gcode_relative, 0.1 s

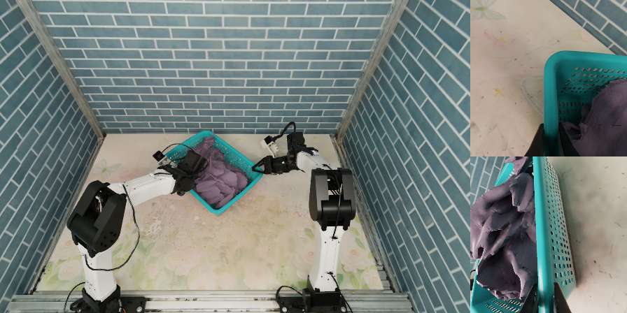R 464 -152 100, 20 83 -53, 45 -56 -70, 17. L 434 168 104, 65 42 -63, 68 -70 23, 14. Camera -134 -60 880, 65 -1 -76, 0 -100 1

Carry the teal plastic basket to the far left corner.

T1 G91 G1 X-0.9 Y3.8 Z6.1 A-0.1 B0.7 C-0.7 S0.0
T2 G91 G1 X3.0 Y6.1 Z13.2 A0.1 B0.1 C-0.9 S0.0
